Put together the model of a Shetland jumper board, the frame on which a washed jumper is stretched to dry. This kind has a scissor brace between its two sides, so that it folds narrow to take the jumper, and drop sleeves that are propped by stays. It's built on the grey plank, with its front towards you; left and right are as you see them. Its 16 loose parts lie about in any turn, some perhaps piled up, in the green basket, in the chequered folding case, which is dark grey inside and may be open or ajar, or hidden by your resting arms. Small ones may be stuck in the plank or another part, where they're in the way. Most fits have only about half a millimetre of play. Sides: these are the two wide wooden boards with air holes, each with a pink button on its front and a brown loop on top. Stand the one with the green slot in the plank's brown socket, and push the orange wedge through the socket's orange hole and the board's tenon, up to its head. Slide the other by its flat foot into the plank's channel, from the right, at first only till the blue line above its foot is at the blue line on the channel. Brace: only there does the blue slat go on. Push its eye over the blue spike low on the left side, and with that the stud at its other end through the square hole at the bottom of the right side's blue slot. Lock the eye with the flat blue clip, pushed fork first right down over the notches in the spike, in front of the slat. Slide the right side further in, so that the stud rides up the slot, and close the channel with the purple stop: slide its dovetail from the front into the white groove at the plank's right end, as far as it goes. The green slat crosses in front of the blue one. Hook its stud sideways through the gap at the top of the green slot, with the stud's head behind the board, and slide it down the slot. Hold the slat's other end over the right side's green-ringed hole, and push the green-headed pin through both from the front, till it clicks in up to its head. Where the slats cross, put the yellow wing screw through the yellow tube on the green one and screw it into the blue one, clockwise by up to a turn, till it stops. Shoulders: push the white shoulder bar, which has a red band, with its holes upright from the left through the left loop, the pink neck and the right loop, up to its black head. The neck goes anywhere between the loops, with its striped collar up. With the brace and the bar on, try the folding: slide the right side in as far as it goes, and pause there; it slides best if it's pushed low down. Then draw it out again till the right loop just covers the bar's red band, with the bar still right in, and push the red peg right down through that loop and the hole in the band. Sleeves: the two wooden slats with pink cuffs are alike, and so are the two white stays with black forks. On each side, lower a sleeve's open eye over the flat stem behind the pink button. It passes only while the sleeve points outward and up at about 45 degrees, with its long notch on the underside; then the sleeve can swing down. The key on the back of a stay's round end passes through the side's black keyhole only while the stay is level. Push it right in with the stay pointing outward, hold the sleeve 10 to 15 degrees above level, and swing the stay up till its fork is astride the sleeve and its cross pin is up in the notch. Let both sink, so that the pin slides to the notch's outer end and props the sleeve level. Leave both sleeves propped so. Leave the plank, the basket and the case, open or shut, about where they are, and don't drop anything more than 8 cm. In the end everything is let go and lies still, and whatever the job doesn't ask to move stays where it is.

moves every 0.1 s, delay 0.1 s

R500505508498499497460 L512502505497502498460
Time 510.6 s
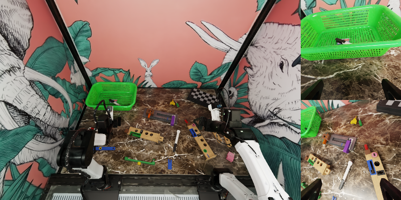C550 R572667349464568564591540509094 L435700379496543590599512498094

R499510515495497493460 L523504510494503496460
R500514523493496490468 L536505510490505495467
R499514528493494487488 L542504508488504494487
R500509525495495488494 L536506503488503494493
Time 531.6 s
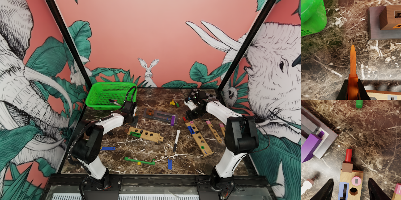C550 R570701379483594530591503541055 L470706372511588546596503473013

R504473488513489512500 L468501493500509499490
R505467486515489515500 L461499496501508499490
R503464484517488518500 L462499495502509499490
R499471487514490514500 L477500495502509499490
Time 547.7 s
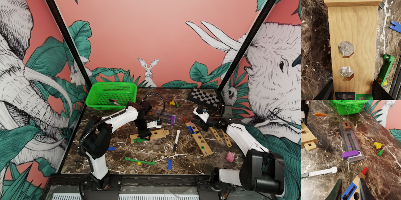C550 R564681361431554548548484587027 L495697339530594483525475407057

R475498509519481486500 L509470495488473499490
R474499508520481487500 L510472497488472499490
R473500507520481488500 L511477499488472499490
R472500507520481488500 L511481501488472499490
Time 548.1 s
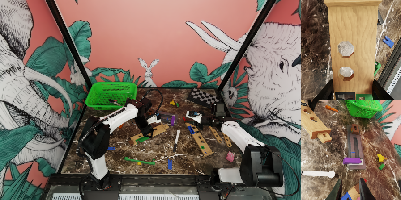C550 R556682362428555543529468590027 L497692340533593482546468417057

R470501507520481488500 L510488503488473499490
R469500506520481489500 L509493505487473499490
R468500505521481489500 L508500507486473499490
R468500504521481490500 L507505510485474498490
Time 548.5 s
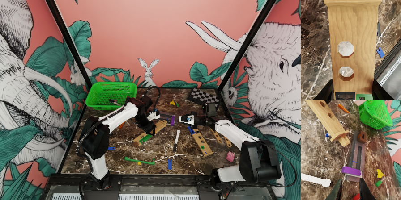C550 R546684362425556536506452587027 L500689340536592482566461435057

R467500503521481491500 L506509512485474498490
R467500502521481491500 L505509514485474498490
R467501501521482492500 L505507514486475498490
R467501501521482492500 L506507513486476499490
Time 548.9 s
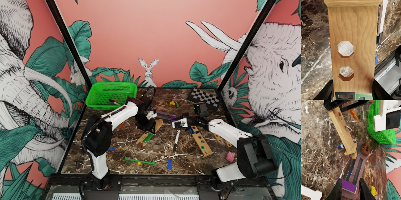C550 R535686360423557529484438577027 L501691343539589479579455459057

R468502501520483493500 L505504512487478499490
R470502503519485494500 L505502510489480498490
R479499504515490496500 L504500508492486498490
R482500506512493497500 L504499506493489498490
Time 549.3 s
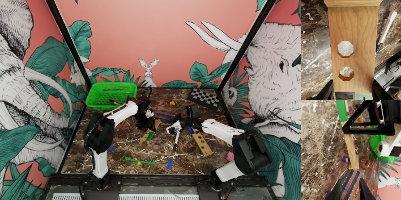C550 R524689358422557524465428560027 L502693346543588478587453482057

R483499507510495498500 L504499505494491498490
R482501506508495498500 L503499505495492498490
R484501506507496498500 L503498504495493498490
R488498506506497499500 L502498504496495498490
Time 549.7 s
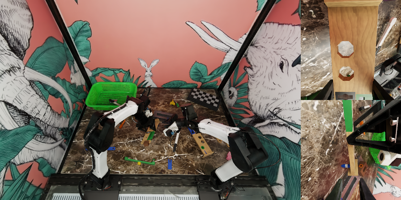C550 R521691358421557523461425554027 L502693346544587477588453489057

R490498507505499499500 L503498504497496498490
R490499506504499500500 L502499504497496498490
R489500506504499500500 L502499503497496498490
R489501506503500500500 L502499503497496498490
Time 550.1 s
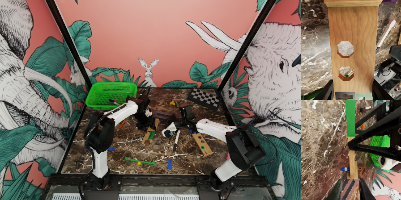C550 R518692358421557523460424551027 L503693346545586477588453493057

R489500506503500500500 L501499503497496498490
R492498506 L502499502498498499490
R494496506 L501499501
R496495506
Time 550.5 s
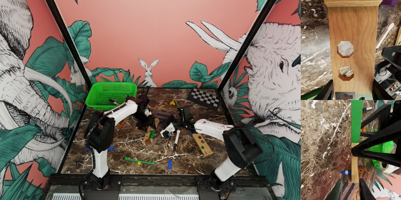C550 R517693359421557523459424550027 L503693347546585476587452497057

R496495505
R496496505
R496496504
R496497504
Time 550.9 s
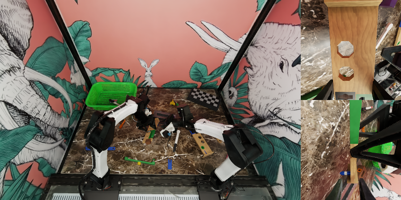C550 R516692359421557523459423549027 L503693348547585476587451497057

R498499502
hold
hold
hold
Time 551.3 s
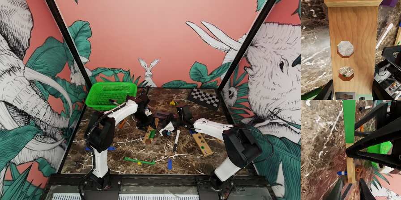C550 R515692360421557524459423549027 L503693347547585476587451498057

hold
R494505501
R489509502
R486511503
R487509504
R489505505
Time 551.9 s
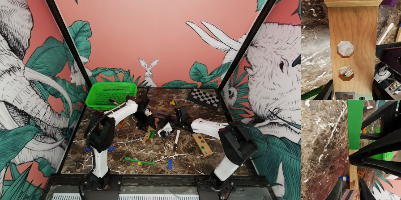C550 R512696360422558523458424550027 L503693347547585476587451498057

R491502506
R492502505
R494502504
R494502503
